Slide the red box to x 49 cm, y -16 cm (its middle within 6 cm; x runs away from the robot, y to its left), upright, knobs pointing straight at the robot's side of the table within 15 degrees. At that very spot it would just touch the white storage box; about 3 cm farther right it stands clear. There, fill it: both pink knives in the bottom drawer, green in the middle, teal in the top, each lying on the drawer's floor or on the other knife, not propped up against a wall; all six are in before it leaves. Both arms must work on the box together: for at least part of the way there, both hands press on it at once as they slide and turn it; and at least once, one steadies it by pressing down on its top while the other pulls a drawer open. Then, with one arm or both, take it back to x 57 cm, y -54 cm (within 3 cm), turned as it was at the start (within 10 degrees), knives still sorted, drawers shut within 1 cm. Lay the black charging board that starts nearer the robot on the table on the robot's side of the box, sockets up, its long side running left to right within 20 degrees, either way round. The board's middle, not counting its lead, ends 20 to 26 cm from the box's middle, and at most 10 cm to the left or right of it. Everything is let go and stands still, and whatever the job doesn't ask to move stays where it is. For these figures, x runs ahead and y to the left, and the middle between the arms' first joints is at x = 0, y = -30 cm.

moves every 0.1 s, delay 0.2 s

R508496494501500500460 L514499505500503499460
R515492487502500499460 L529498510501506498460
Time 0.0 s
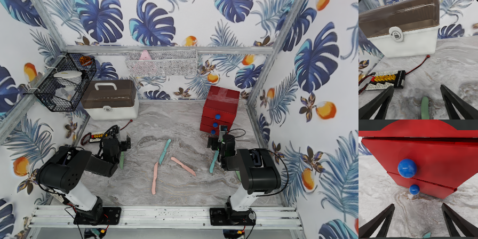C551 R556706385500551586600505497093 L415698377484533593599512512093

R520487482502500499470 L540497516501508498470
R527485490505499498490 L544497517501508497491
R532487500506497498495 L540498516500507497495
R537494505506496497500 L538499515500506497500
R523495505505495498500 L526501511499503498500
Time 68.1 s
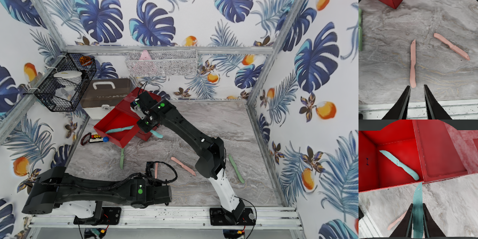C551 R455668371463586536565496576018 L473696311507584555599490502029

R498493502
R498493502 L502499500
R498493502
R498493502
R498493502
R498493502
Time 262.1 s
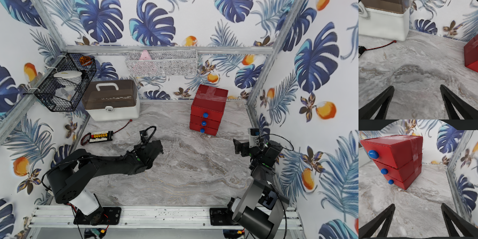C551 R582682368488540591599498514092 L459694366491549587596482520092

R503507495497503500500 L453496484492491496500
R503505496498503500500 L462496486494493496500
R502504497499503499500 L463496485493493496500
R502505498 L462498483492493496500
R502505498 L454498481492491496500
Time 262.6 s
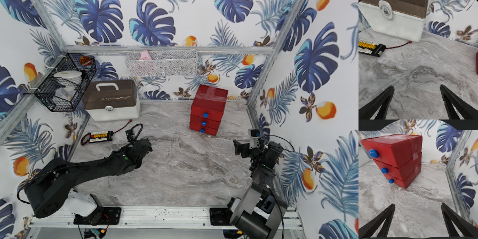C551 R582683366489541591599498513092 L446691363484553584593480530092

R503504499 L463498484494493497500
R503503500 L464500482493493497500
R502503500 L463502481492493497500
R502503500 L456501478491491496500
R503503499 L465500481493493496500
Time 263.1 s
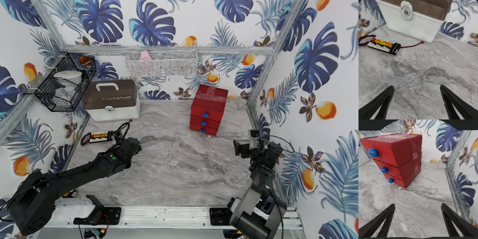C551 R582683366489541591599498512092 L431690359478559578589480541092

R503503499 L466502480493494496500
R503503499 L465505478492494497500
R502503500 L458504475491493497500
R502503500 L468503479493496497500
R502503500 L470503479492496497500
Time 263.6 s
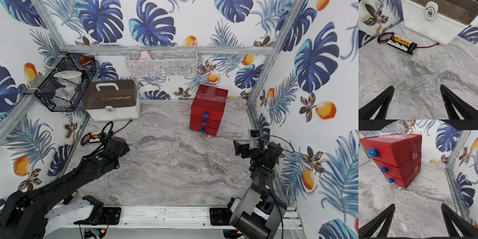C551 R582683366490541591599498512092 L415689354471564571582479553092

R502503500 L468506477491496497500
R502503500 L462505475491495497500
R503503499 L472504478493497497500
R502503499 L474504478493498497500
R502503499 L472505478492498497500
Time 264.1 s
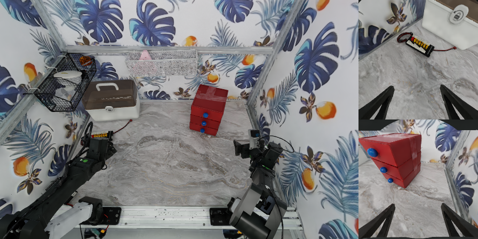C551 R582683366490541591599498512092 L400688348464569563575481564092

R501502500 L464505475492495497500
R502501500 L474503480494498497500
R502501500 L478503480494499496500
R502501500 L477502478494498496500
R502502500 L470500475494496496500
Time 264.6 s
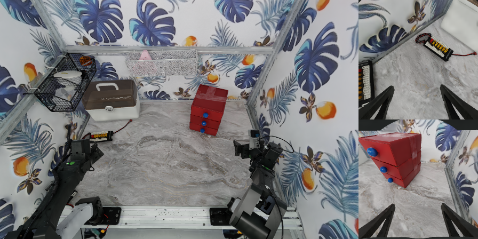C551 R582683366490542590599498512092 L386689341459574554567484572092

R502501500 L480497482497498497500
R502501500 L484496481498499497500
L483494477498499497500
L477494470497496497500
L480495465497495497500
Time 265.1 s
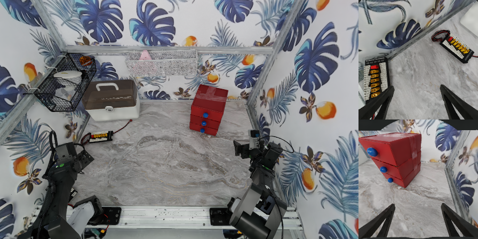C551 R582683366490542590599498512092 L374692332458580543560489579092

L486497465497497497500
L490497464497497497500
L495497473498499498500
L499499477498500497500
L500499481499501498500
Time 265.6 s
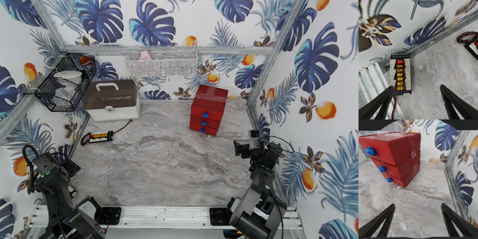C551 R583684365491542590599498511092 L364693317455584531548493587092

L499499480499500498500
L500498484500500498500
L501499487500501498500
L502498491
L502498492501501499500
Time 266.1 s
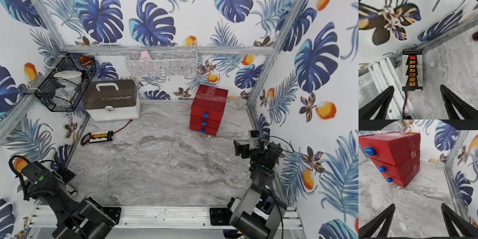C551 R583684366491542590599498510092 L361694308456586525545497589092

L502498493
L502498493502500499500
L502498493
L503498496502500499500
L504498499
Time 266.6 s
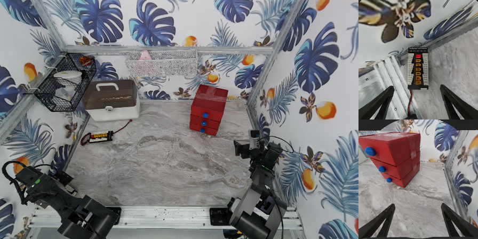C551 R583684366492542591599497510092 L360695304456587523543498590092

L505497501
L504497501
L504497501
L504497501
L504496501
L504496501
L504497501
L504497501
L504497502
L504497502
L504497501503500499500
L504496501503500500500
L501511503503500500500
L498526505503500500500
L497526505503500500500
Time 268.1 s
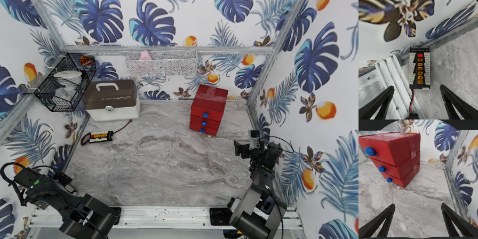C551 R583684366492542591599497510092 L360695303456587522543499590092

L493525506504499501500
L487517509505499504500
L487512509505499505500
L488510509505499505500
L488508509505499505500
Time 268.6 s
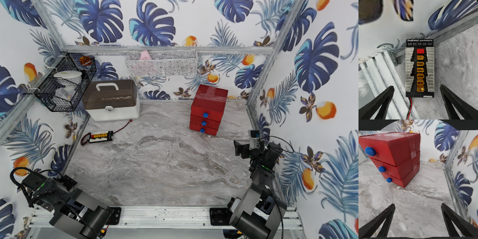C551 R583684366492542591599497510092 L360708303460589521543499590092

L489508509505499504500
L491504507505499504500
L491502507505499504500
L492501507505499504500
L494503506504499502500
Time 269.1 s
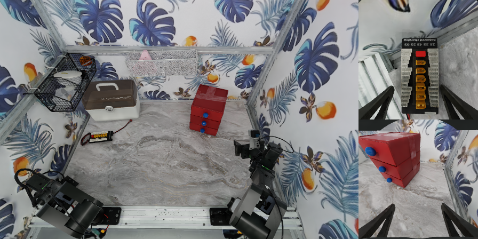C551 R583684366492542591599497510092 L357714304459589521543498590092

L495504505504499502500
L495504505504499502500
L495504505504499502500
L496501505504499502500
L499500504504499501500
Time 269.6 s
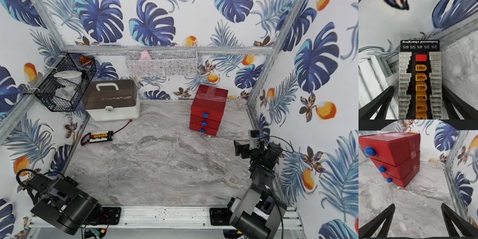C551 R583684366492542591599497510092 L356716305458588522543498590092

L502500502503499500500
L503500501
L503500501
L503500501
L503500501
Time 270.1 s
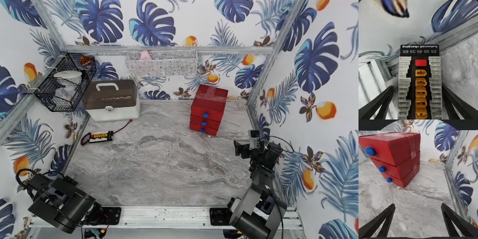C551 R583684366492542591599497510092 L354716306456587523543498590092

L503500501
L503500501
L503500501
L503500500
L502500501
L502500501
L502500501
L502500501501500499460
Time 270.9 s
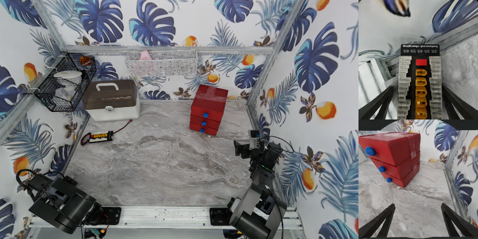C551 R583684366492542591599497510092 L354717306456587523542497591092

L502500501501500499460
L502500500501500499460
L501500500500500500460
L501500499500500500460
L501500499500500500460
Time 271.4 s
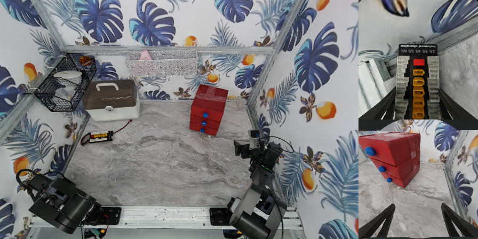C551 R583684366492542590599497510092 L354717306456587524543496590070

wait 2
L502500503
L502500507
L503500518
L503500528
L502499533
L501499534501497499490
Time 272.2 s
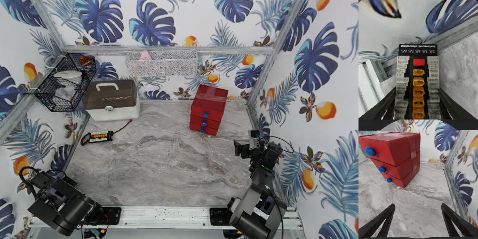C551 R583684366492542590599497510092 L355717310456586525544497590070

L501500532501495498490
L501499532501495499490
L500500522500495499490
L500499520501496499490
L499499519501496499490
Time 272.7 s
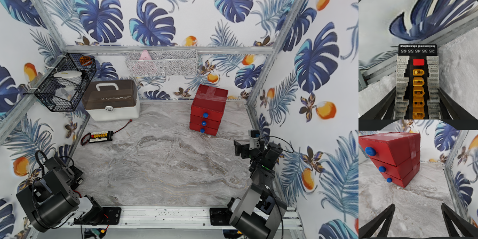C551 R583684366492542590599497510092 L357717323457587525546497589070

L500499522501497499490
L500499517
L500499514
L500499513
L500499515
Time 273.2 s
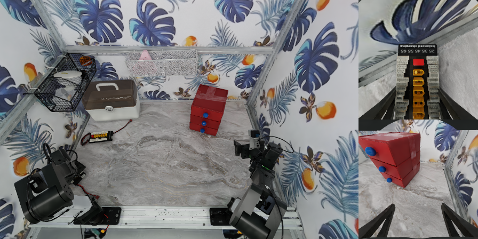C551 R583684366492542590599497510092 L357717330456587525544496590070

L500499514
L500499513
L500499513
L500499513
L500499511
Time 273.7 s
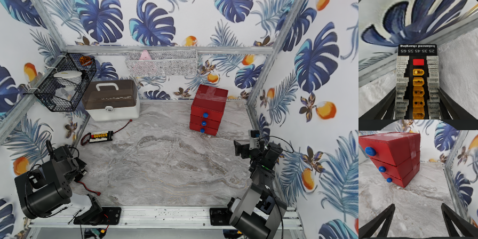C551 R583684366492542590599497510092 L358717333456586525543496590070

L500499508
L499499506
L499499505
L500499506
L500499506
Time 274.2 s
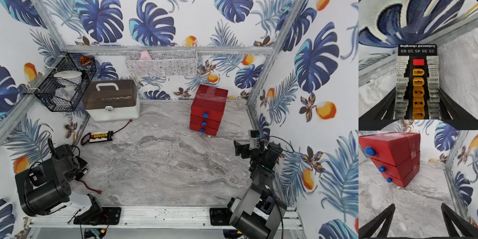C551 R583684366492542590599497510092 L358717335456586524543496590070

L499499505
L500499505
L500499505
L499499505
L499499505
L500499505
L500499506
L503487513
L507475521
L516468528500504499490
L521465529501506501490
L519471521501505501490
L522475518500507502490
L524477519500509502490
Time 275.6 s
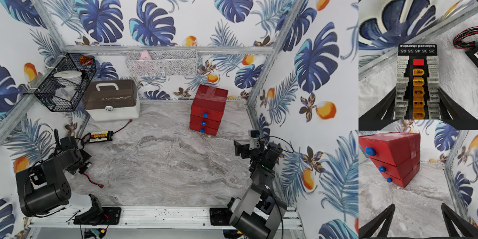C551 R583684366492542590599497510092 L365710343461588528549495587070

L530476524501512503490
L520477521502509503490
L520476521503509503490
L522476522503510503490
L529474526503513503490
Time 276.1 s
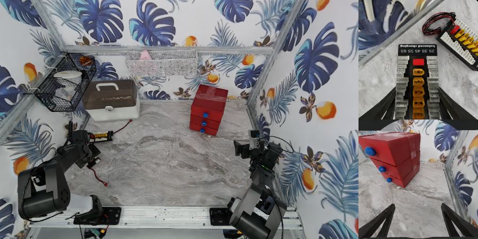C551 R583684366492542590599497510092 L377706350467589531562496578070

L521476522504510503490
L521477521504510503490
L526479520503513503490
L529479521503514503490
L534478523504517503490
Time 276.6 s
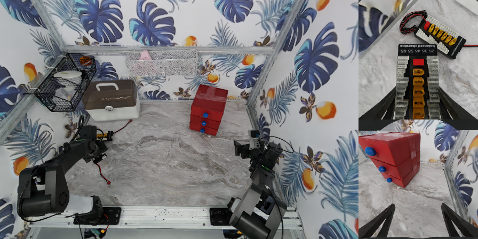C551 R583684366492542590599497510092 L388703355472589536574496568070

L535480521504519502490
L531482518503517502490
L535483517503519501490
L538484517503520501490
L533485515503518501490
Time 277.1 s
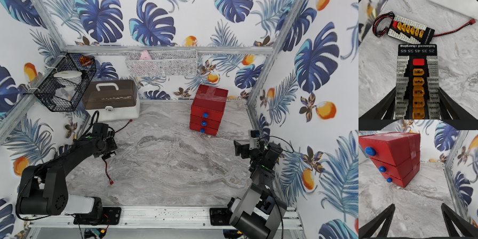C551 R583684366492542590599497510092 L402700360480588542587496550070

L536487515503519500490
L538488514503521500490
L533489514503518500490
L537489514504520500490
L540488516504521500490
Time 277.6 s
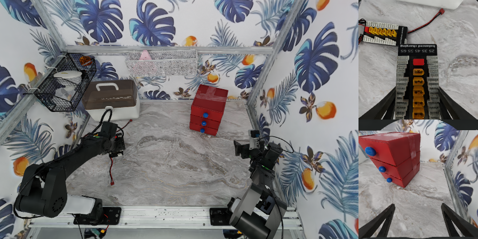C551 R583684366492542590599497510092 L416699361490589545596496528070

L536487516505518500490
L540487518505519499490
L542487518506520499490
L537487517506518499490
L541487517506520498490
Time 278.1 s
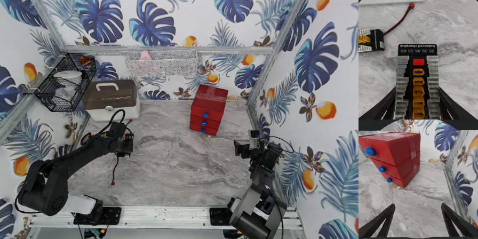C551 R583684366492542590599497510092 L429699362500589545600497506070

L544487516506520498490
L541487516506519498490
L546488515506520498490
L547488514505520498490
L545488514505519498490
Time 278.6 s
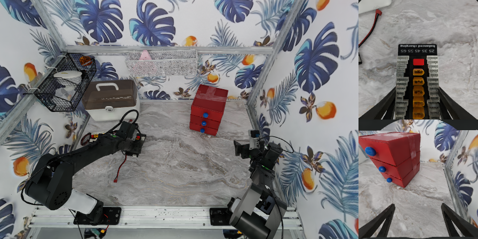C551 R583684366492542590599497510092 L443700362511589544598496482070

L548488513505520497490
L549489511506520497490
L549490511506519497490
L552490509505520497490
L553490509505520496490
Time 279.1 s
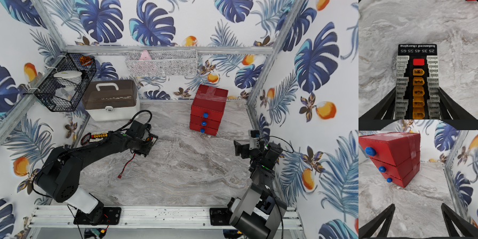C551 R583684366492542590599497510092 L457700362520589540592497461070

L553490509505519496490
L554491507505520496490
L555491506505520496490
L554491507505520496490
L555491506504520496490
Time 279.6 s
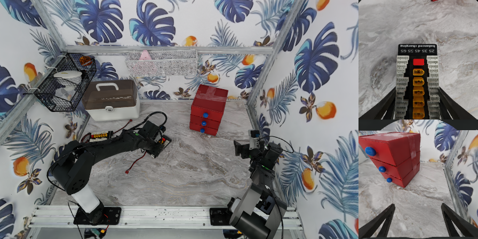C551 R583684366492542590599497510092 L474702362529589534581496441070

L556492505504521496490
L555492503503521496490
L554494500503521497490
L553495498502521497490
L551496498502521498490
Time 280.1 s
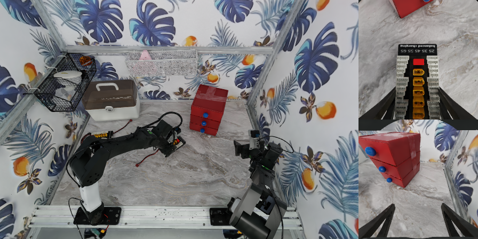C551 R583684366492542590599497510092 L492702362538588528565497424070

L552496497501521498490
L552497496501522498490
L550497496501521498490
L549501495500522498490
L549504496500522498490
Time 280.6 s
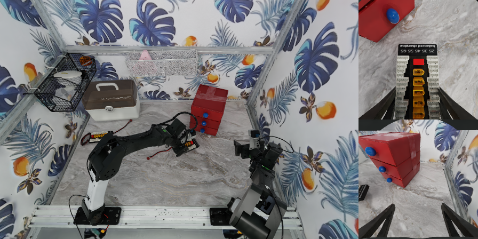C551 R583684366492542590599497510092 L510703361544588520546497411070

L540504496500519498490
L537509497500519498490
L534510497499519499490
L531508499499517498490
L527510498499515498490
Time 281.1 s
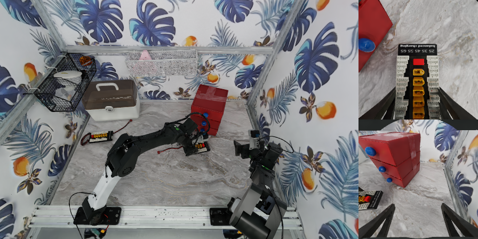C551 R583684366492542590599497510092 L525707362547587511526498403070

L521509495499513499490
L520508496499512498490
L519506496499511498490
L514503495499508498490
L512502495499506497490
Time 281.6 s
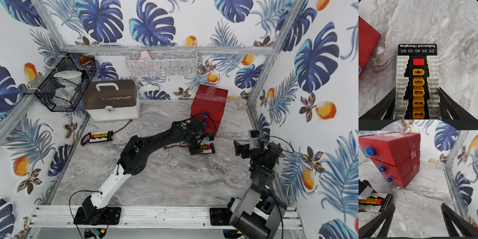C551 R583684366492542590599497510092 L533712364548588504513498401070

L510503495499505497490
L511504496499505497490
L512507497499504497490
L513507498499504497490
L513504498499504496490
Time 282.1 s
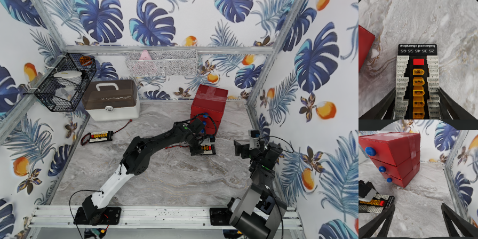C551 R583684366492542590599497510092 L534715364547588503510498401070

L512500498500504496490
L510500496500504497490
L509499496500504497490
L509499496500504497490
L509499496500504497490
L509499496500503497490
L509500496500503497490
L509499497500503497490
L508499498500503497490
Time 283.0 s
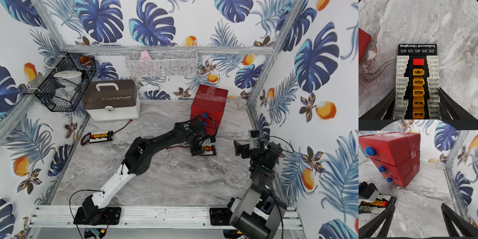C551 R583684366492542590599498510092 L535716364547588502509497400070

L507499499499503497490
L507499499500502497490
L507499499500502497490
L506499499500502497490
L506499500500502497490
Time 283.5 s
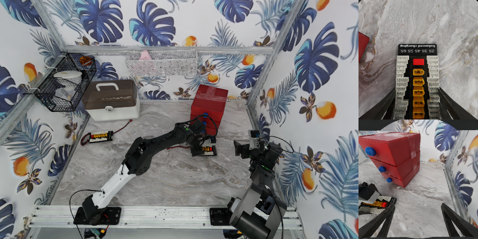C551 R583684366492542590599498510092 L536716363548588501508497400070

L506499499500502497490
L506499499500502498490
L506499499500502498490
L506499499500502497490
L506499499500502497490
L506499499499502498490
L506499499499502498490
L506499499499502498490
L505499499
L504499498
L504499498
L504499498
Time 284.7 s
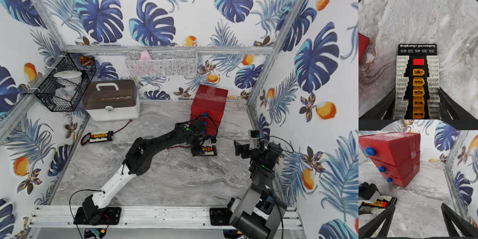C551 R583684366492542590599498510092 L536717363548588501508497400070

L504499498
L504499498
L504499498
L504499498
L504499498
L504499498
L504499498499502498524
L504499498499502498524
L504499499500501498521
L503499499
L503499500
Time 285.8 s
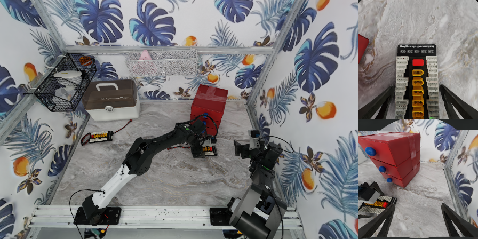C551 R583684366492542590599498510092 L536716363549587501507497400092

L502500499
hold
L501494498
L501488498
L498475497
L496461496
L487449490
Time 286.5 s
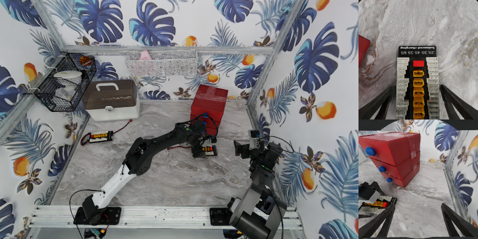C551 R583684366492542590599498510092 L537716363549587501507497400092

L478439486
L470430482
L468427482502501497500
L479447488501501497500
L486471494
